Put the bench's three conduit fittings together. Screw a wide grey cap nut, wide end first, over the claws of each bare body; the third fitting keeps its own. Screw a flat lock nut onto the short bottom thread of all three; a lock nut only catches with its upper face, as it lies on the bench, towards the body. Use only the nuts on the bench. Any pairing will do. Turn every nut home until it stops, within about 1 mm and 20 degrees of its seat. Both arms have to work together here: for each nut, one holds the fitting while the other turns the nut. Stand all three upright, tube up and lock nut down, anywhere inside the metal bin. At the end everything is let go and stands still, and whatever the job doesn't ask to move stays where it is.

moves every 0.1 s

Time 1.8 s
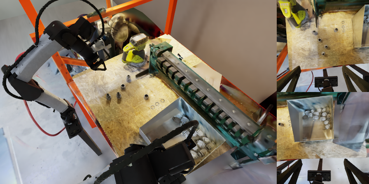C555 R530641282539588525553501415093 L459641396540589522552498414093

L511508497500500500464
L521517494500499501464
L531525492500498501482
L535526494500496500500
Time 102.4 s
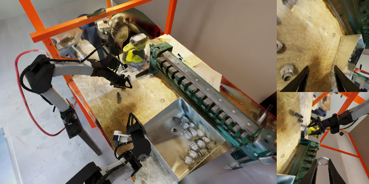C555 R498667337474500596465407490026 L491690395566575497568439459057

L502506561533498510500
L501505561533498511500
L500505562532498512500
L499505562531498513500
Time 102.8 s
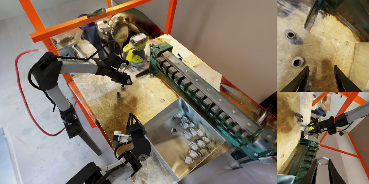C555 R498667337474500596465407490026 L490695408556581517575460447057

L501499549524498509500
L501498545522499509500
L501496543521499509500
L501497543520499510500
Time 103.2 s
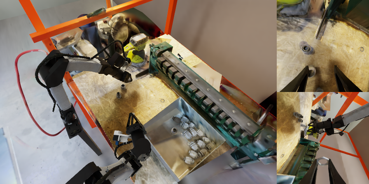C555 R498667338474499596465407490026 L489698417547583530578477442057

L501496536516499507500
L501496531514499506500
L501496529513499505500
L502497528512499505500
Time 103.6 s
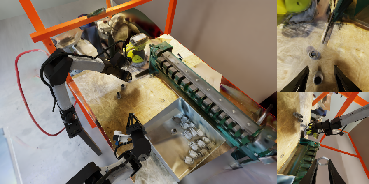C555 R498667338474499596465407490026 L488700422541583537579488440057

L502497526511499504500
L503496525511499503500
L503495524511499503500
L503495525510498502500
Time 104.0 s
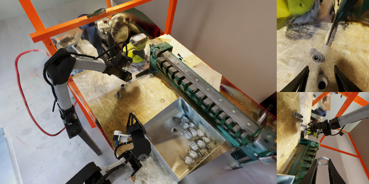C555 R498667338474499596465407490026 L488702425537583541580494440057

L503495524510498502500
L504493521509499501500
L504492518508499501500
L504491517507499500500
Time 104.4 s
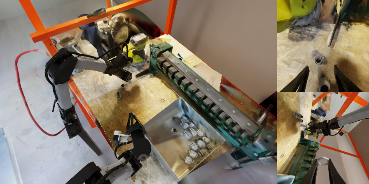C555 R498667338474499596465407490026 L488703427535583544580497440057

L504491516506499500500
L504491515506499499500
L504491515506499499500
L503493512505499499500
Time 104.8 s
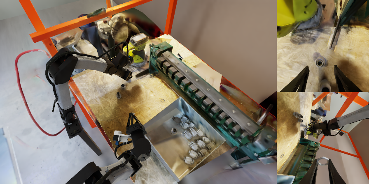C555 R498667338474499596465407490026 L489701429536581546580499440057

L502495509503499500500
L501498504
hold
hold
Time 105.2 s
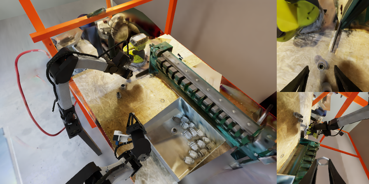C555 R498667338474499596465407490026 L489700431535580548580500441057

L499501499
hold
L499501499
hold
hold
L499501498
hold
L499501498
hold
L499501499
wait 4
L500507499
L501513500
L501519501
L500523500
L500521500
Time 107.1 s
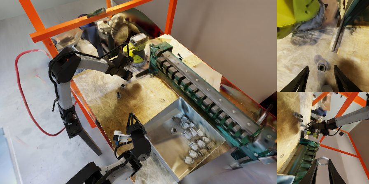C555 R498667338474499596465407490026 L488705431534581548581501441057

L501515501
L503510502
L503510502
L502512501
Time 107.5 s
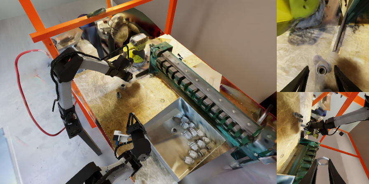C555 R498667338474499596465407490026 L489708431534581548581501441057

L501514500
L501511500
L501508500
L501504500
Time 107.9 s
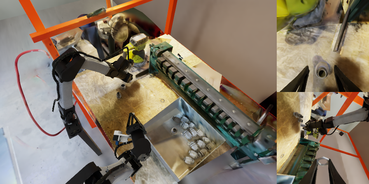C555 R498667338474499596465407490026 L489710431534581548581501441057

L501504500
L500504500
L500505499
L500505499
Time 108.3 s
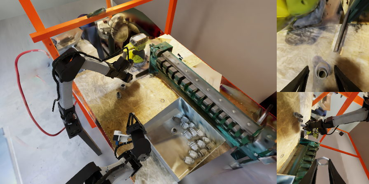C555 R498667338474499596465407490026 L489711431535580548581500441057

L501504499
hold
hold
hold
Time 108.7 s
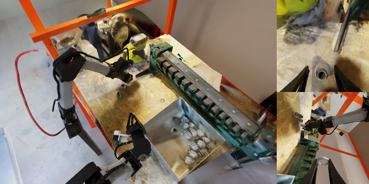C555 R498667338474499596465407490026 L489711431535580548581500441057

hold
hold
L500499500500500500460
L500499500500500500460
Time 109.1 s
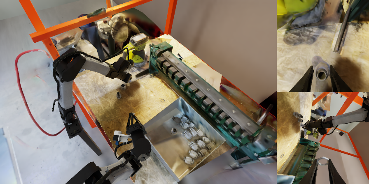C555 R498667338474499596465407490025 L489711431535580548581500441033

L500499500500500500462
L500499500500500500473
L500499500500500500474
L500499500500500500474
L500489496499500498490
L500479492497499496490
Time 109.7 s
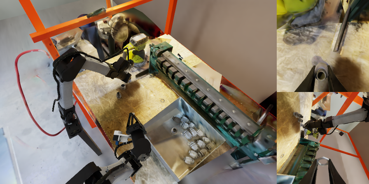C555 R498667338474499596465407490025 L489711431535581548580500441027

L501472481493498491490
L502464472490497485490
L504464464486496481490
L504470459483495479490
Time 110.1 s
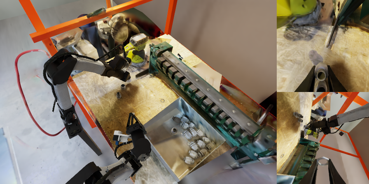C555 R498667338474499596465407490025 L488703425544579542581485443027

L505476455480495479490
L506478452478496480490
L507476452477496480490
L507473453476496480490
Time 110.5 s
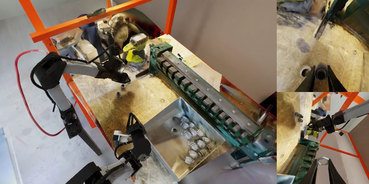C555 R498667338474499596465407490025 L489698414556577531579463451027

L506473452475497481490
L506474452474497483490
L506475451473498484490
L505476450472499485490
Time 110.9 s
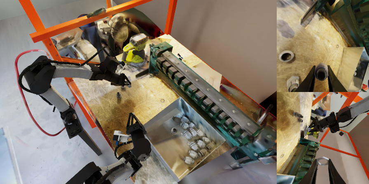C555 R498667338474499596465407490025 L491691401568571517571440464027

L503476450471499487490
L503475450471500488490
L503474450471501490490
L502475450470501491490
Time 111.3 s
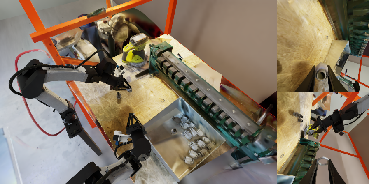C555 R498667338474499596465407490025 L492685388577564500563424481027

L501476450469502493490
L501476449469503494490
L501476449469503496490
L500475449469504497490
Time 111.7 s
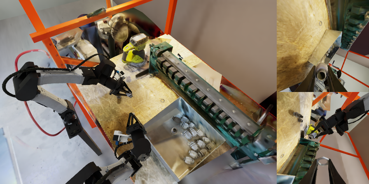C555 R498667338474499596465407490025 L494678373581555480557418504027

L499475450468505498490
L498475452469505500490
L498481464477504500490
L499481468480504500490
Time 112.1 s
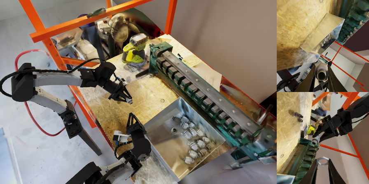C555 R498667338474499596465407490025 L494674362580548465557421521027

L499481471482504500490
L499481471483504499490
L499482476486504498490
L500484479489503498490
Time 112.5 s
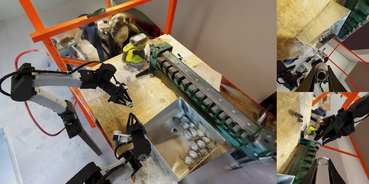C555 R498667338474499596465407490025 L495671354578543455559426532027

L500486481492502498490
L500487482494502498490
L500488484495502498490
L500488487496501498490
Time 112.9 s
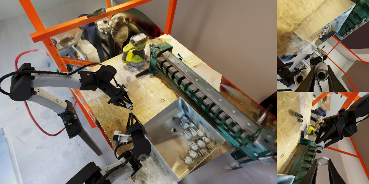C555 R498667338474499596465407490025 L495670350577541452560428535027

L500489487496501498490
L500490488496501498490
L500491491497500497490
L500492494498500498490
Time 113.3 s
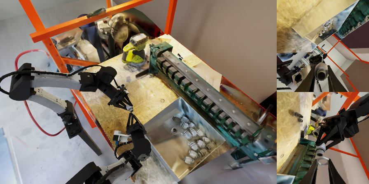C555 R498667338474499596465407490025 L496669347577540449561429537027

L500492496
L500491497
L500491497
L500491497
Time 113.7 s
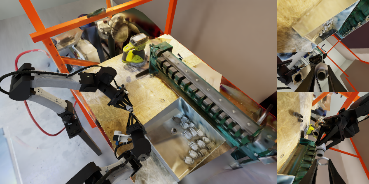C555 R498667338474499596465407490025 L496669347577539449561430537027

L500491498
L500493499
L500496500
L501498500
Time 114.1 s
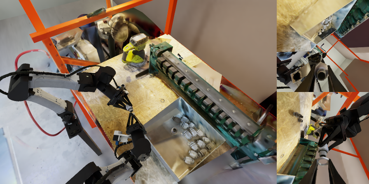C555 R498667338474499596465407490025 L495667347577538449560429537027

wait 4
L501499498
L502499496
L502499494
L502499495
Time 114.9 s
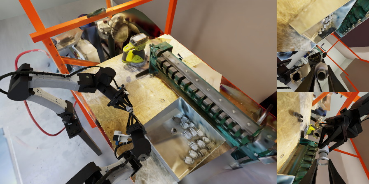C555 R498667338474499596465407490025 L496667345577538449560429537027

L502499498
hold
hold
hold
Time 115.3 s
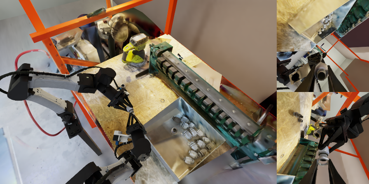C555 R498667338474499596465407490025 L496667344577538449559429537027

hold
L500500498
L501500496500499499490
L501500493
L501501493
L500503494
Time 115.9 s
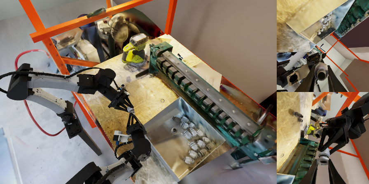C555 R499667337474499597465407490025 L497667344579538451558428538027

L500502493
R499500501496500512490 L497503492
R498500501493499525490 L494504491
R498500501490499536490 L491505490499503500490
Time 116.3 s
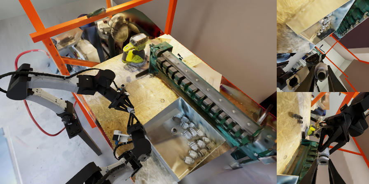C555 R499667337474500597475403493025 L497667343579538453558428538027

R498500501488499542490 L489505489498504500490
R499500501487500546490 L488505489498504500490
R499500501486500548490 L487506490498504500490
R500500501487500544490 L490505490500508501490
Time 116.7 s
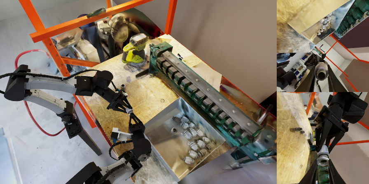C555 R497667337472500596516401504025 L495667343580537453557427538027

R501499502489501540490 L492505490501512502490
R502498502491502533490 L494505490503516503490
R502498502492502529490 L495503490503520504490
R502498502493502524490 L497502490503520504490
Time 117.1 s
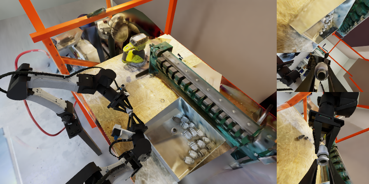C555 R497668337473500596545412513025 L496668343575541448561427530027

R501498502494501522490 L497501490503520503490
R500498501495501517490 L496501490502517502490
R499498501497500512490 L494501490500513502490
R499498501498499507490 L493501490498510501490
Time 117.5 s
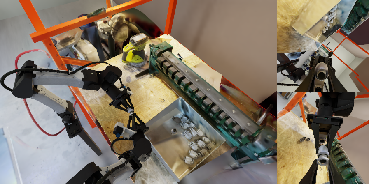C555 R498668337474501597557420516025 L497667343569545444565427521027

R498498501499499504490 L492501490497509501490
R499498501 L494501491497507501490
R500498501 L494501492497507501490
R500498501 L495501493497505501490
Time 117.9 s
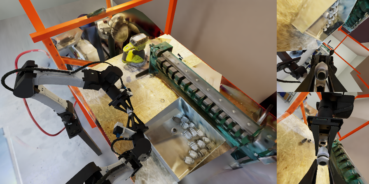C555 R497668337472501596559421518025 L497668342567544440565427519027

R502498501 L496501495498503501490
R503498501 L497501497
R503498501 L497501497
R503498501 L497501497
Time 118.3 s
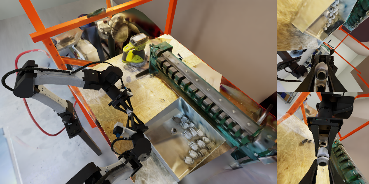C555 R496668337471501596560422519025 L496668341566544439566427518027

R503498501 L497501497
R503498501 L498501498
R503498501 L498501498
R503498501 L498501498
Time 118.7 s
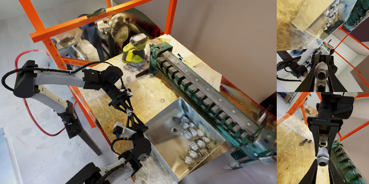C555 R496668337471501596560422519025 L496667341566544439566427518027

R504499501 L498501498
R503499501 L498501498
R503499501 L498501498
R503499501 L498501498
R503499501497502514490 L501500498
R503499501492502529490 L504499498498499501490
R503499501489502541490 L507498499
R503499501491502533490 L506499499
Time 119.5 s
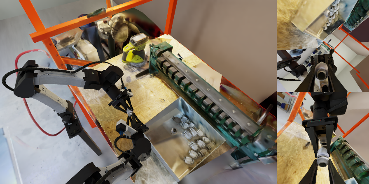C555 R496667337472501596577440523025 L497667341565544438566428519027

R503499501488502544490 L506499499
R502500500485501556490 L505499498
R502500500481501569490 L505499498
R502500500479501575490 L505499498
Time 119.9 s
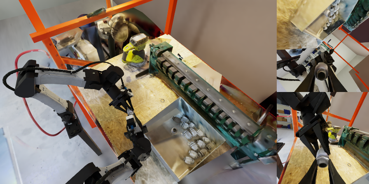C555 R496667337472501596596491528025 L497667341565543438567428520027

R502500500478501579490 L505499497
R502500500478501580490 L504499497
R501500500478501581490 L504499497
R501500500477501582490 L504499496
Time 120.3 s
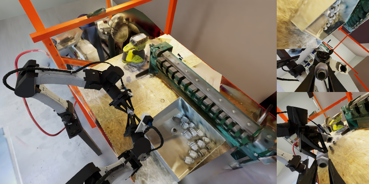C555 R496666337472502596576562521025 L497667341566544438567429522027

R500500500500500500490 L500500500500500500490
R500500500500500500490
R500500500502500494490
hold
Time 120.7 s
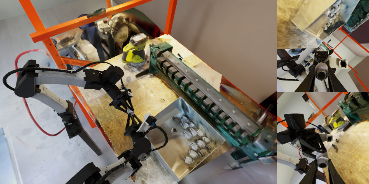C555 R496666337472502596570569519025 L497667341565544438568429522027

hold
R500499500498500507490
R500499500496500513490
R500500500495500519490
R500500500494500522490
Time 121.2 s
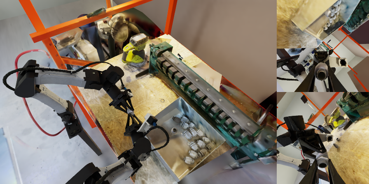C555 R496666337472502596564575518025 L497667341565544438568431523027

R500500500493500526490
R500500500500500500490 L501500500502501498490
R500500500500500500490 L501500500503502496490
L501501500504502496490
